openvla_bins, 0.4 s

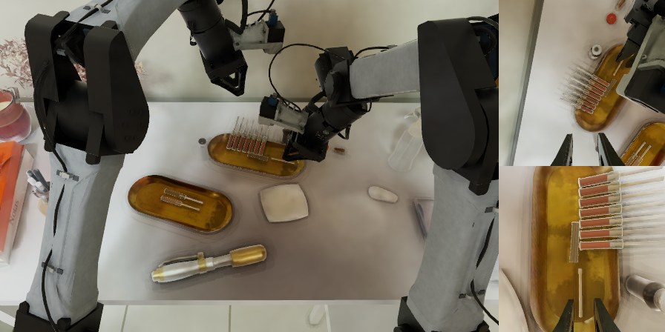R 82 -28 716, -47 42 77, 28 -76 58, 20. L -24 -152 655, 32 53 78, 24 75 -61, 25. Camera 573, 0 -62 -78

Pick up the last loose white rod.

128 129 129 127 128 128 58 128 128 128 128 128 128 73
